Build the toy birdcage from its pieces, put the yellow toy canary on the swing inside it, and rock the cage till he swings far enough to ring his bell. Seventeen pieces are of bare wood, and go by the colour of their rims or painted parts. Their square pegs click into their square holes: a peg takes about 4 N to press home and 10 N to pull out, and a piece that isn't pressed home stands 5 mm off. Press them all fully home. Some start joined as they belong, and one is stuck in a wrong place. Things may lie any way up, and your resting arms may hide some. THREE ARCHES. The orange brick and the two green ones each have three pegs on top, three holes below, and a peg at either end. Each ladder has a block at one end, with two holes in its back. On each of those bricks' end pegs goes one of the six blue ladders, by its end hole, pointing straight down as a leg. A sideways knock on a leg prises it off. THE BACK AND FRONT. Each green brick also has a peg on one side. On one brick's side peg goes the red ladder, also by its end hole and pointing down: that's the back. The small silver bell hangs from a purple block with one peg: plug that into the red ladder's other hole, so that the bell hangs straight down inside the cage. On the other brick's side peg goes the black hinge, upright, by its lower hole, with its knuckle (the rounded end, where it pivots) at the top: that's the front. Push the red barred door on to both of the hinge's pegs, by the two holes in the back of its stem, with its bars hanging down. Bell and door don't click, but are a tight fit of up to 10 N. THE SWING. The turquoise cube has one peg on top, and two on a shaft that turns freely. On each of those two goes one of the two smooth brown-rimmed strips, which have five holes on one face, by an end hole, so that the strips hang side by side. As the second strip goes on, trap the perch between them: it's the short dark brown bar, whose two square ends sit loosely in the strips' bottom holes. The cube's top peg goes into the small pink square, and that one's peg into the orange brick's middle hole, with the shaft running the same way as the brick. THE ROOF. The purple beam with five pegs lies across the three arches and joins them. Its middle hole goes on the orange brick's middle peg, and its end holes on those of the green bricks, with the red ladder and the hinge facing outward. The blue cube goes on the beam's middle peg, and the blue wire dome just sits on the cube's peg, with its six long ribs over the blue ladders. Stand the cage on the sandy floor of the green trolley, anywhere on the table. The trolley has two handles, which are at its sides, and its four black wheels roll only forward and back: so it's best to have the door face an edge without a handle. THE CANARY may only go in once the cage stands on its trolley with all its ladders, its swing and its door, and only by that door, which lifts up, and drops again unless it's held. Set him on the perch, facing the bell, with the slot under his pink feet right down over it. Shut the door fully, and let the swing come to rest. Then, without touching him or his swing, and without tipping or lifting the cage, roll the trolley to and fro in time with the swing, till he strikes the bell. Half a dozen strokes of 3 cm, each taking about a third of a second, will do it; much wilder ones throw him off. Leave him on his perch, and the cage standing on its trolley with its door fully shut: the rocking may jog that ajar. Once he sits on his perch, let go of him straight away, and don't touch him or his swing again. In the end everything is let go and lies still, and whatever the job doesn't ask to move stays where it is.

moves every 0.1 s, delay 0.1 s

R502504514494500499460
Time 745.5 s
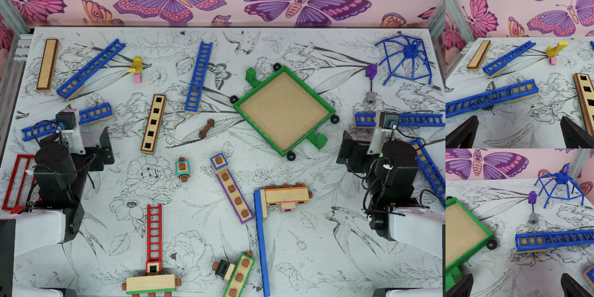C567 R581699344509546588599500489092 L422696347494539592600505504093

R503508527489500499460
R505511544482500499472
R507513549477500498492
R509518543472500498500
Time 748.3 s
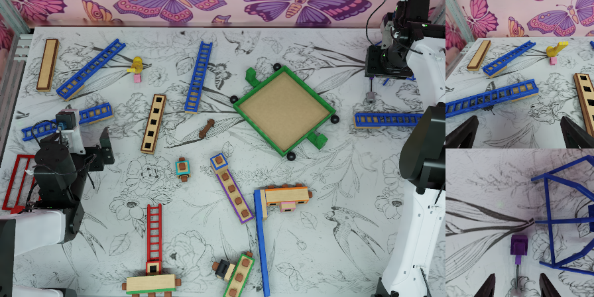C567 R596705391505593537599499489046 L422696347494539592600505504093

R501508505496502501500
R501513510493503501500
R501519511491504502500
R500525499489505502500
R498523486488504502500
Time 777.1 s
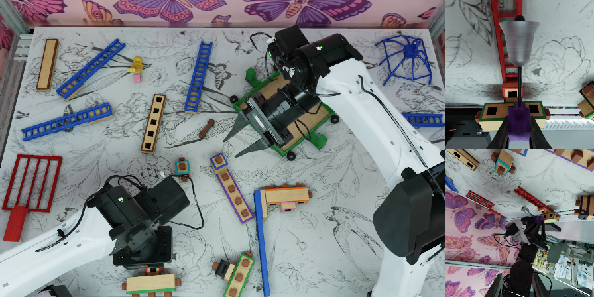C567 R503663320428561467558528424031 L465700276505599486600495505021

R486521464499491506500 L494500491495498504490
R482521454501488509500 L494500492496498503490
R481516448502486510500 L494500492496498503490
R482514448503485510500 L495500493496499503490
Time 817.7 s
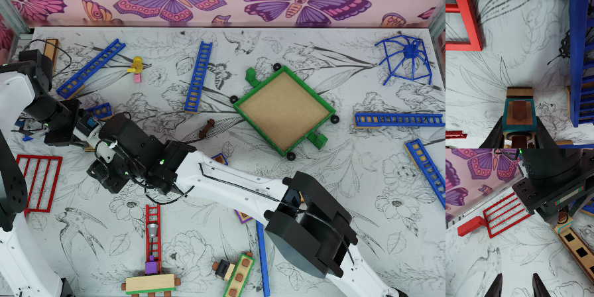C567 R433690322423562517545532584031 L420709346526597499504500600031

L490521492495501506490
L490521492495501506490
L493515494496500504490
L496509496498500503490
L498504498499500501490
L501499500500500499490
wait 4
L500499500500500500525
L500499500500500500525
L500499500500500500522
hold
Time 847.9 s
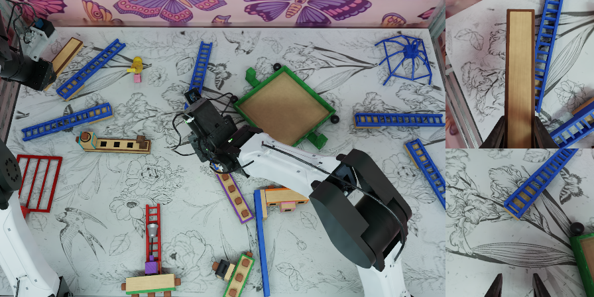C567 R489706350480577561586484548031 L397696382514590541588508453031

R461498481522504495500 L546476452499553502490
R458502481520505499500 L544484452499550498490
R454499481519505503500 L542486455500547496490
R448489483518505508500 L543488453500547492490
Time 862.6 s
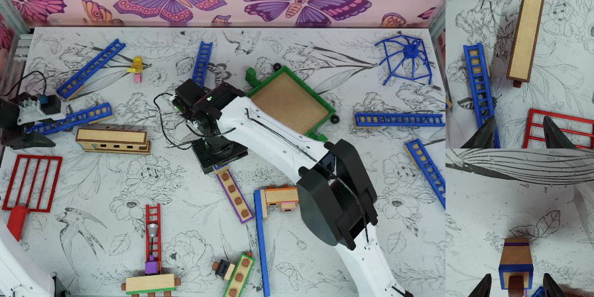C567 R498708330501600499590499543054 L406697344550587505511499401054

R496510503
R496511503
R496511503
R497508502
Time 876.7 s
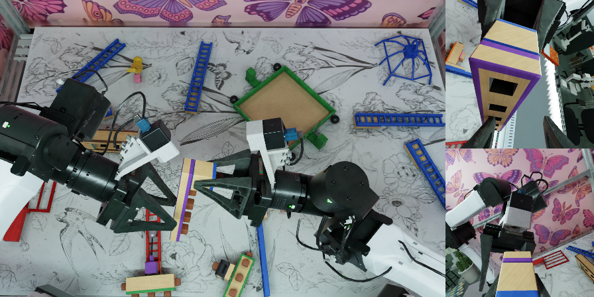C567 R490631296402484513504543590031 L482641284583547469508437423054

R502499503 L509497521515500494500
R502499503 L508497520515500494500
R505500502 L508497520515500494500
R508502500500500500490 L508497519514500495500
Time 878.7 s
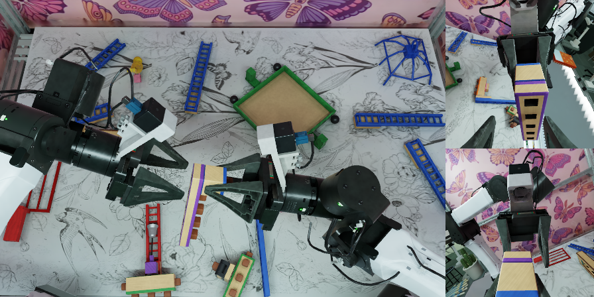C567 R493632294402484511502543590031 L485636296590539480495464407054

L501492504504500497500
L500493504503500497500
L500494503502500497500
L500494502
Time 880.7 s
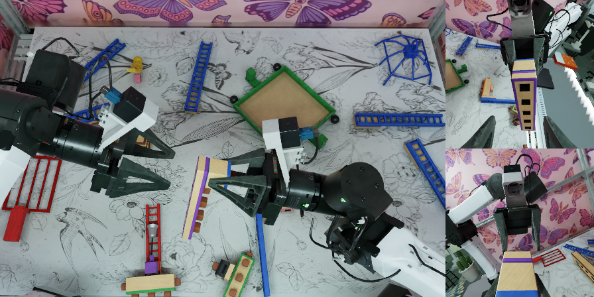C567 R496632298403484515507543590031 L481633298591537482495465406054

R519500528500510500490 L502502495
R518501525500509500490 L500502496
R510500514500505500490 L500503495
R504500505 L500503494
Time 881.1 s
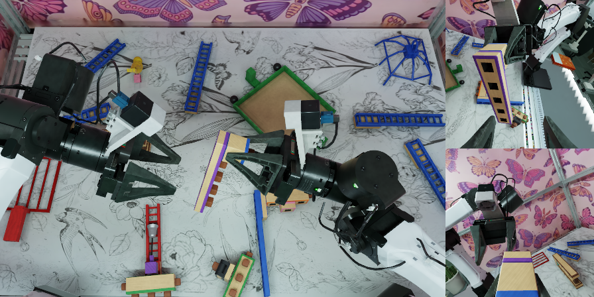C567 R502632307405484527518544588031 L483634297591537481495464407054

L500503495
L500502496
R498500498 L500502498
R498500498 L500502499
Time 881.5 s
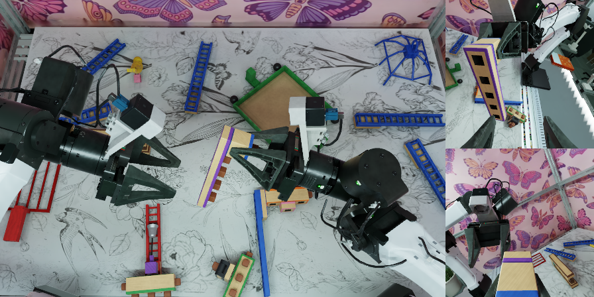C567 R503632308406484529519544588031 L483634296591537481495463407054

L500502499
hold
hold
hold
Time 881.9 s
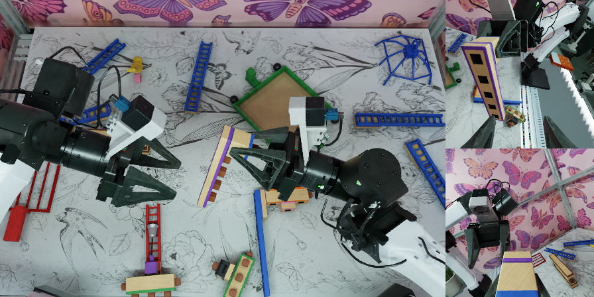C567 R503632308406484529519543588031 L483634295591537480495462408054

hold
R495501488501495499490
R492502477503491498490
R488502465505487498490
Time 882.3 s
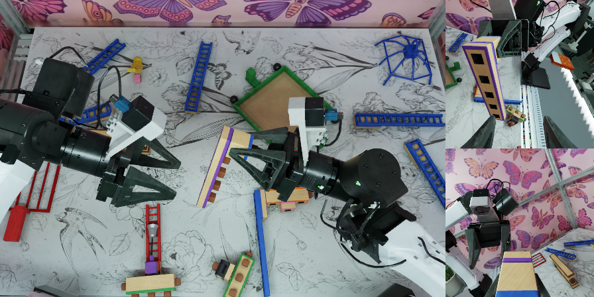C567 R502632307405484527518543588031 L483634295591537481496462407054

R487502458506484497490
R482499469505488497490
R477497484503493497490
R483498497502498497490
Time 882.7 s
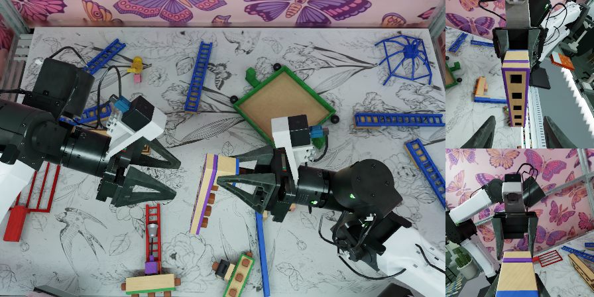C567 R497631296402484511504539592031 L483634295591537481496463407054

R490497504
R498499505501503499490
R499500504
R499499504
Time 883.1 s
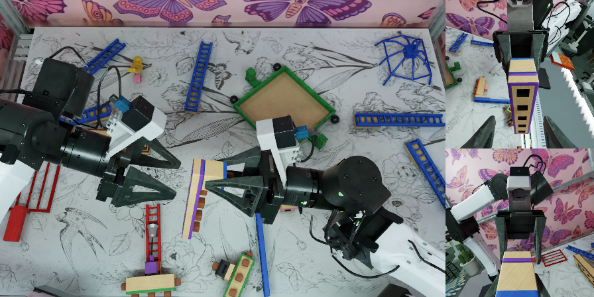C567 R494631296402485508502538592031 L483634295591537481496463407054

R499499503
R499499503
R500499502
hold
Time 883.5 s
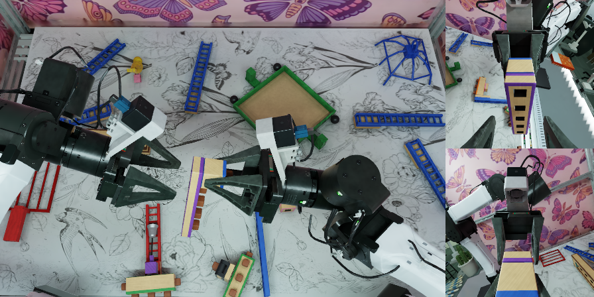C567 R493631296402485510504538592031 L483634295591537481496463407054

hold
hold
hold
hold
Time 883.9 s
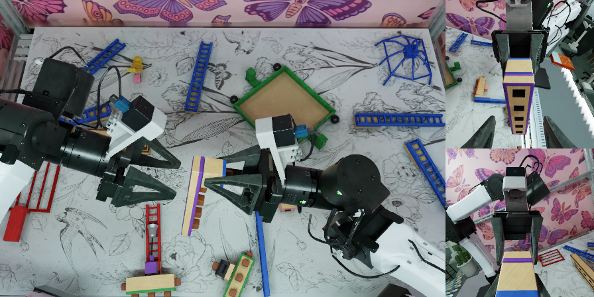C567 R493631297402486510504538592031 L483634295591537481496463407054

R494496501
R488493501501500501490
R489493501
R488496502
R490498504
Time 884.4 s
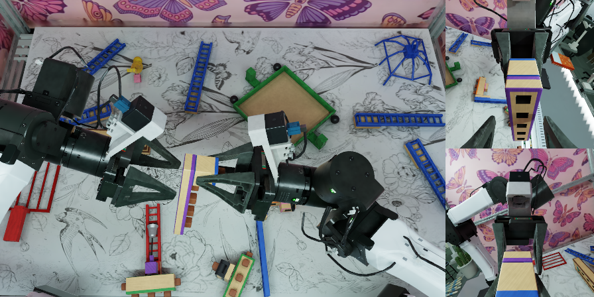C567 R491628297402485510503537593031 L483634295591537481496463407054

R488498504
R491500503
R492500502
R492500502
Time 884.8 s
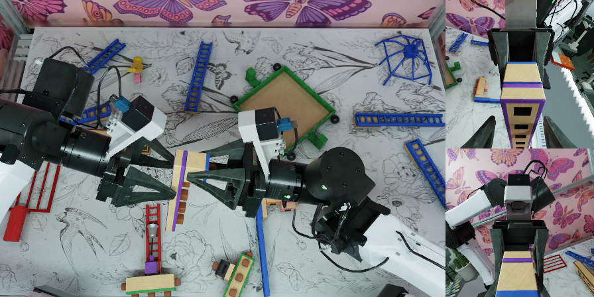C567 R487627297402484510503537593031 L483634295591537481496463407054

R491499502
R491499503
R494500502
R496502502
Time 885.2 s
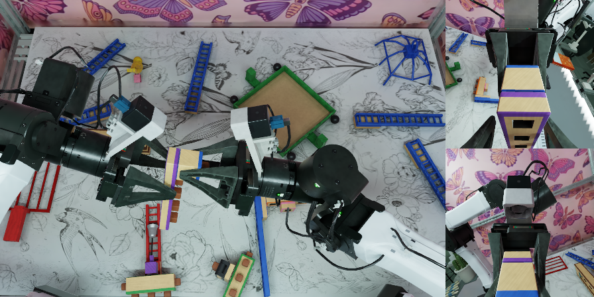C567 R485626298402484510504537593031 L483634295591537481496463407054

R498503501
R498503500
R499502500
R499502500
R499502500
R499502500
hold
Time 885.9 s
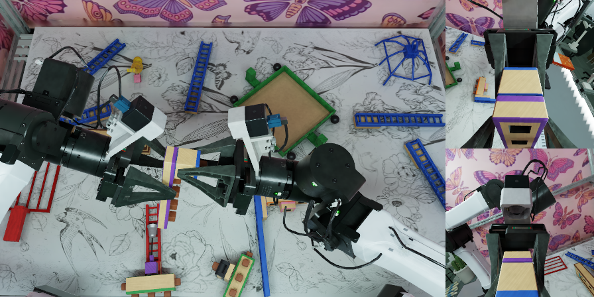C567 R484626298402485510504537593031 L483634295591537481496463407054

hold
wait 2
L500500501500500500460
L500500501500500500460
L500500500500500500463
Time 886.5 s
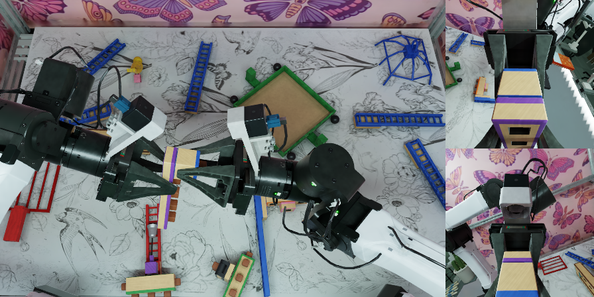C567 R484627298402485510504537593031 L483634295591537481496463407034

L500500500500500500470
L500500500500500500470
L500500500500500500470
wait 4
R503500501 L497500501499499501490
R505500503500501500490 L494500502499497501490
R508500504500502500490 L491500503499496502490
R508499504 L491500502499496503490
R510499504500502500490 L489500502499496503490
R511499505500503500490 L487500504500495504490
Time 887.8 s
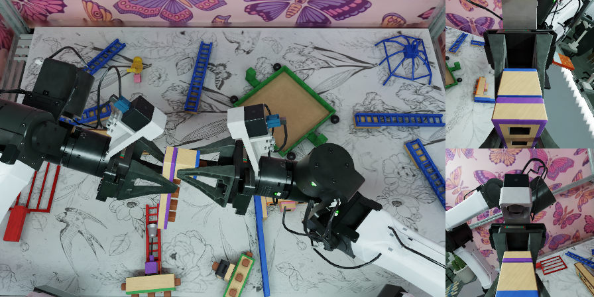C567 R484627298402485510504537593031 L483634295591538481496463407031

R511499505500503500490 L488500504500495504490
R511498506500503501490 L488499504500495503490
R512497506501503501490 L489499504500495503490
R511497506501503501490 L489499504500495503490
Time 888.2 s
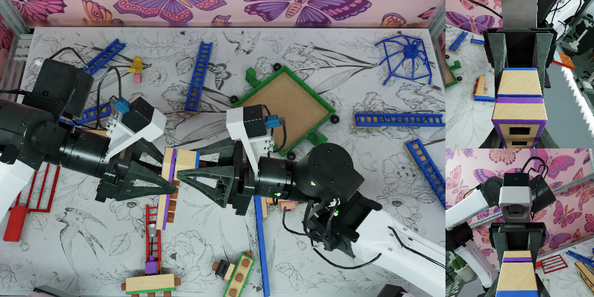C567 R484627298402486510504538593031 L482635295590538481496463407031

R511497506501503501490 L489498504500495503490
R511497506501503501490 L489498504500495503490
R511497506501503501490 L489499504500495503490
R512497506501503501490 L489498504500495503490
R511497506501504501490 L489498504500495503490
R511497506501503501490 L489499504500495503490
R511497505501503501490 L490499504500495502490
R506498500 L497499499
R500503497 L501498498
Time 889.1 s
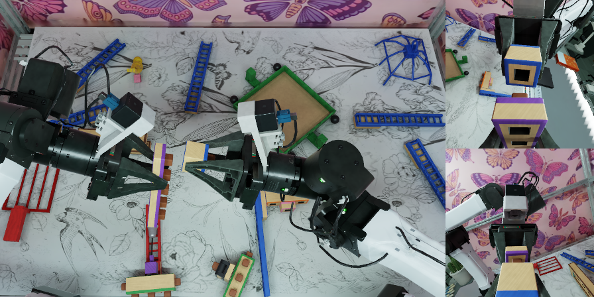C567 R488625300402484513507536593031 L479635297590541486503461408031

R498506498 L502498499
R498505499 L502498500
R498504500 L502498500
R498503500 L502498500
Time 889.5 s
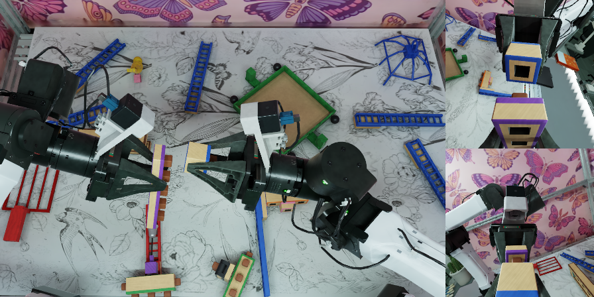C567 R488625300402484514507536593031 L479635296590541486503461408031

R499503500 L502498500
R499503500 L502498500
R499503500 L501498500
R499502500 L501498500
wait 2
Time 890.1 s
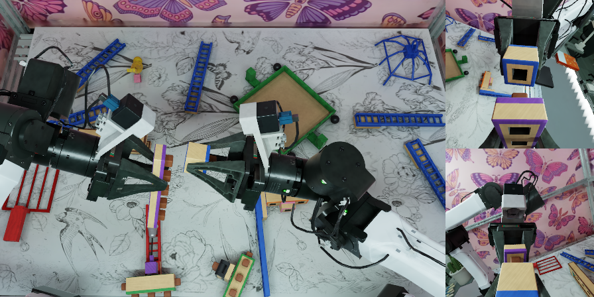C567 R488626300402485514507537593031 L479635297590541486503462408031

hold
hold
R500507498
R501514496499498501490
R498525492499496502490
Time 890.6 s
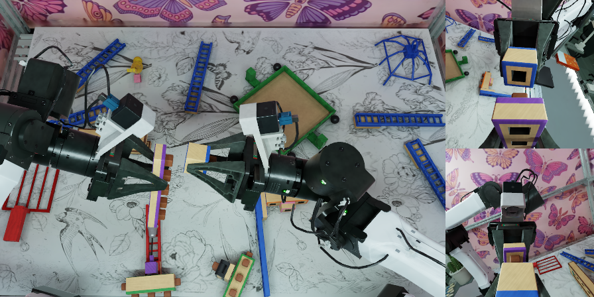C567 R488627300402485514507537593031 L479635297590541486502462407031

R494530488500494503490
R492530484501493504490
R493526479502492506490
R491510482503494507490
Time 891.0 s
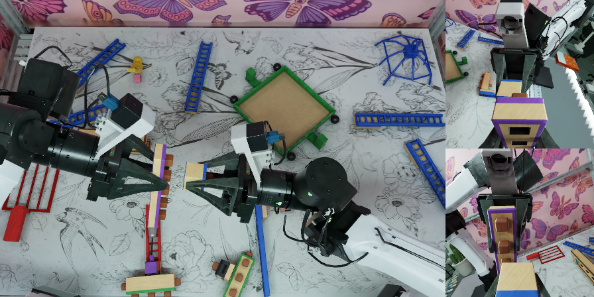C567 R486642298401487510504540592031 L479634296590540486502462407031

R489497487503496507490
R491486492503498507490
R496486496503499505490
R498487500502501504490
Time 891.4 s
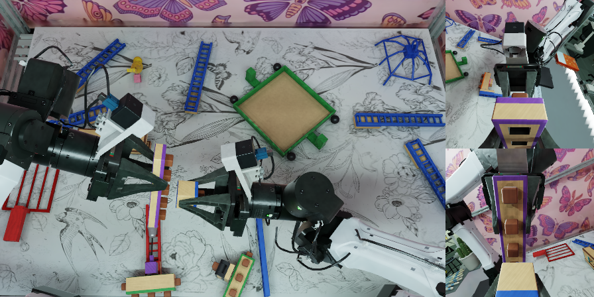C567 R483646293401485504497539592031 L479634296590540486502462407031

R499488502501501503490
R499489502501501503490
R499489502501501503490
R499489502501501503490
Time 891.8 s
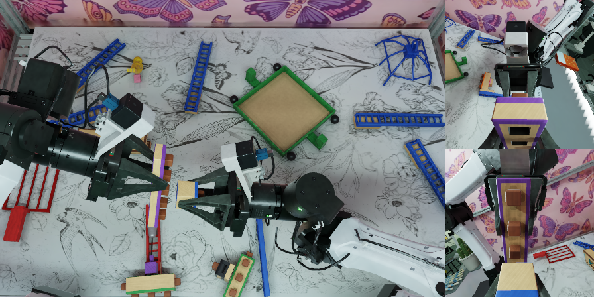C567 R483645293401484503497538592031 L479634296590540486502462407031

R499491501
R499495500
R499498500
hold
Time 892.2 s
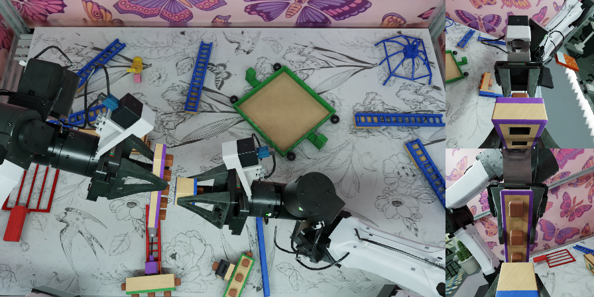C567 R482643293402482504497537593031 L479634296590540486502462407031

hold
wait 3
R497499500
R495497500
R495498501
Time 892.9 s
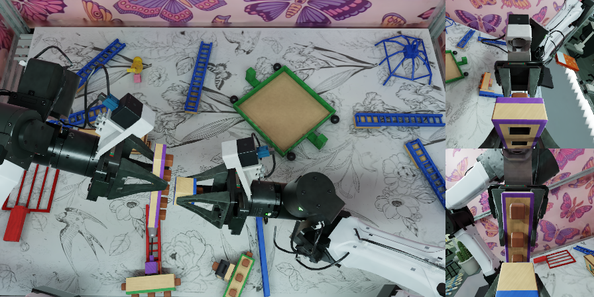C567 R482642293402481504496537593031 L479634296590540486502462407031

R497502502
R498506502
R499506501
R499506501
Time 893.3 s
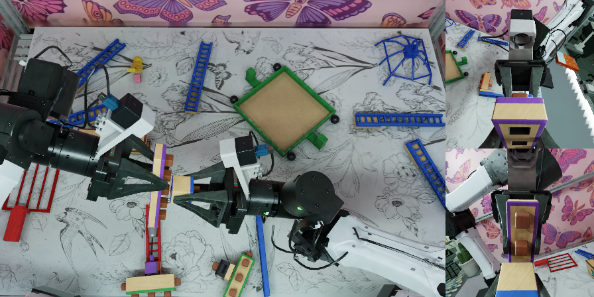C567 R481640293402480504496536593031 L479634296590540486502462407031

R499506501
R499506501
R499505501
R499503500
R500502500
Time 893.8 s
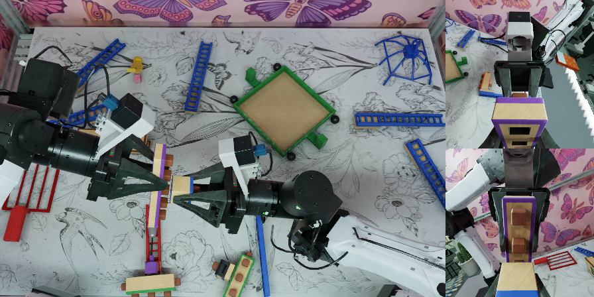C567 R481641294402481504497537593031 L479634296590540486502462407031

hold
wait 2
R499500500
R499500501500500501490
hold
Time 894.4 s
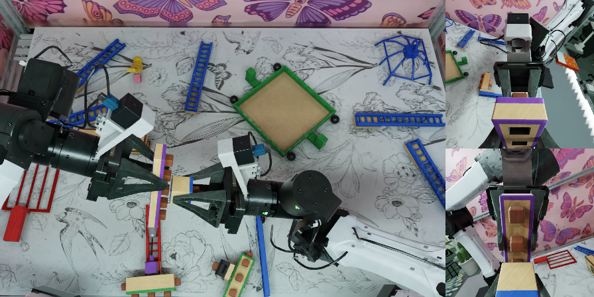C567 R481642294402482504497538592031 L479634296590540486502462407031

hold
R500496500
R500495499
R500496499
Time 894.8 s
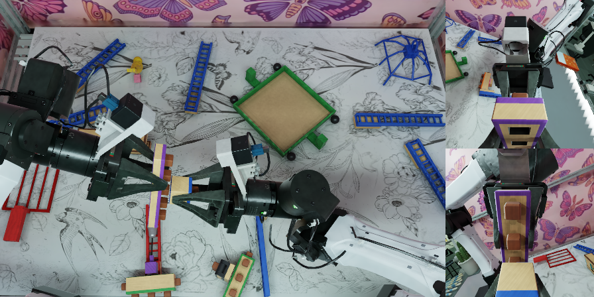C567 R481643294402482504497538592031 L479634296590540486502462407031

R500497499
R500497500
hold
hold
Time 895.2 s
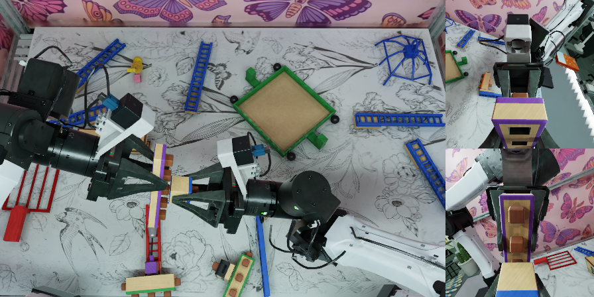C567 R481642294402481504497537593031 L479634296590540486502462407031

hold
R499500500
R497499500
R497499500
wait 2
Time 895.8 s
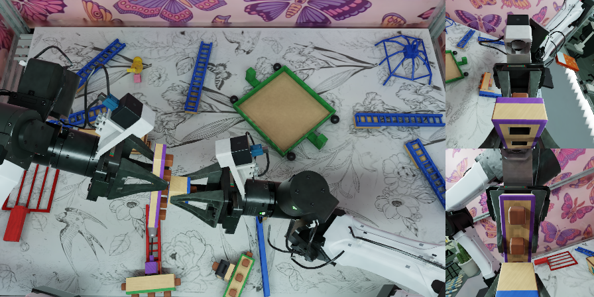C567 R480642294402481504496538593031 L479634296590540486502462407031

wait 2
R499499500 L502500500
R497499500 L503499500
R495498499500499501490 L506497500501502497490
R494498498 L508494500501503495490
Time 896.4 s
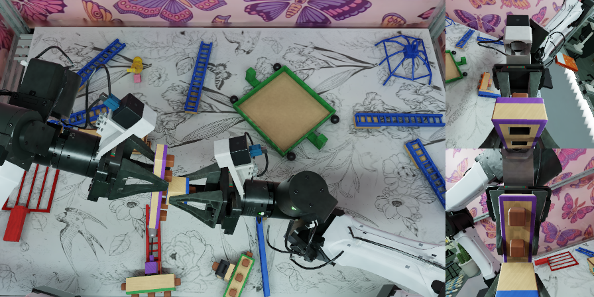C567 R480641293402481504496538593031 L479634296590540485502462408031

R494498497 L510493500502504493490
R495497495500498500490 L511491499502505491490
R496498496 L510491499501504492490
R496498495 L509491499501504491490
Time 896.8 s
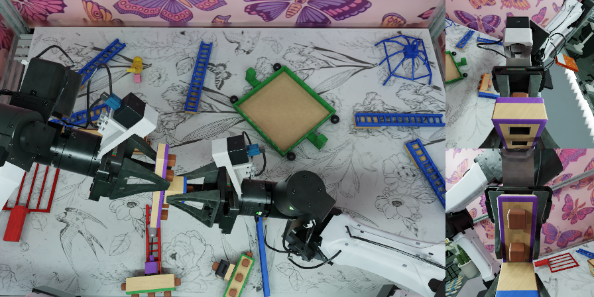C567 R479641294402480504496537593031 L480634296590540485502462408031

R496498495 L509491499501504491490
R496498495 L509491498502505491490
R498500497500498500490 L506495499501503495490
R499501498 L503499499501502497490
R500502499500499499490 L501501500501501499490
R501503500 L499503500500500501490
R502503501500500499490 L497505500500499503490
R502504502 L496507501500498504490
R502504502 L496507501500498504490
R502504501 L496506501500498504490
R501503499 L499504500500500502490
